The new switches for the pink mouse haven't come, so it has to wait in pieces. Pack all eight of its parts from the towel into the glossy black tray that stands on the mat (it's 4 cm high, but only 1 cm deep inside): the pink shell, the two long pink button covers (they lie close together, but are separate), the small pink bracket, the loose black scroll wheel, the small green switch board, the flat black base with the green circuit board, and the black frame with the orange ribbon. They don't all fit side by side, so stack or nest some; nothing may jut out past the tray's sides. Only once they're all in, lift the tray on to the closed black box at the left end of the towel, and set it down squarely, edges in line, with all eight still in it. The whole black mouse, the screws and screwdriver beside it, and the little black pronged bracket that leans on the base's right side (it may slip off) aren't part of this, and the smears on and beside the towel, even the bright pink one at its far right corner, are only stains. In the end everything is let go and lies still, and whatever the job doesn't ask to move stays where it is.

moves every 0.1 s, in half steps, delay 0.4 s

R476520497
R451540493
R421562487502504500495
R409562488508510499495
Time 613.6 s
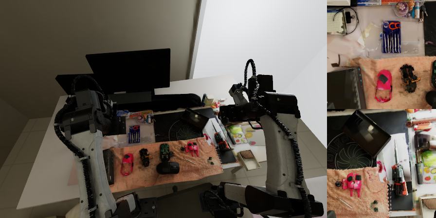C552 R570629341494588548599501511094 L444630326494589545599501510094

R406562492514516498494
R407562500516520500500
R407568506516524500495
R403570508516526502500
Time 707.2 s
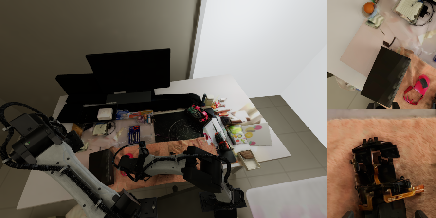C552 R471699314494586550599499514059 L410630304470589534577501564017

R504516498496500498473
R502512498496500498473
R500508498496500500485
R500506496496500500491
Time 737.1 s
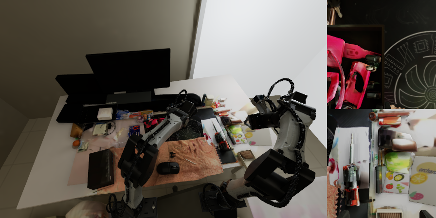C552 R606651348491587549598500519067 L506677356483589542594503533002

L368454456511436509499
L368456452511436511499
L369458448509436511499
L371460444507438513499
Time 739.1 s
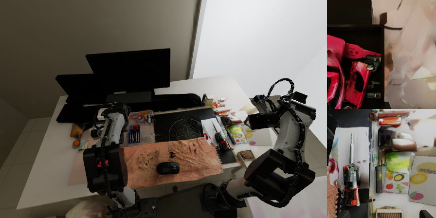C552 R606651348491587549598500519067 L427676330453588490474498597002

L489480471487500509499
L491482473487500509499
L492484479491500507499
L493486487496500504499
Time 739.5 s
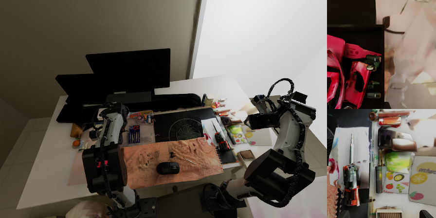C552 R606651348491587549598500519067 L427676329453588489473498596002

L497488494
L498490500
L500492502
L500492504
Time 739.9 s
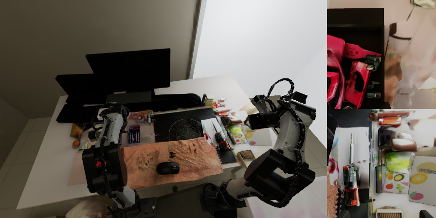C552 R606651348491587549598500519067 L426675326450585484473503596002

L500492504
L500492504
L500494504
L500496504
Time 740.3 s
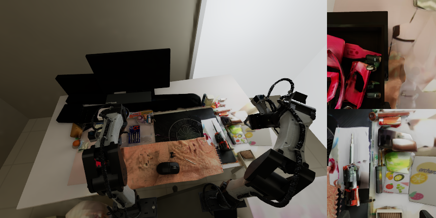C552 R606651348491587549598500519067 L425674325450585483473503596002

hold
hold
hold
hold
hold
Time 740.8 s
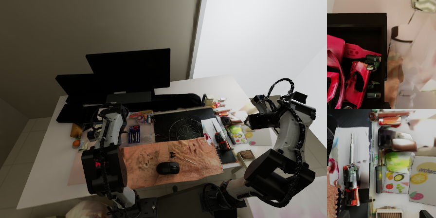C552 R606651348491587549598500519067 L425673325450585484473502596002

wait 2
L490502499
L476504497
L462506494
L456506495
L460512498
L466518498
L480526502
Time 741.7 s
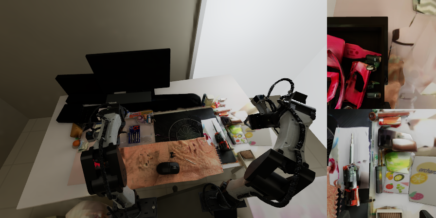C552 R606651348491587549598500519067 L422673324451585483471503596002

L490534501
L500530502
L502526502
L502520500
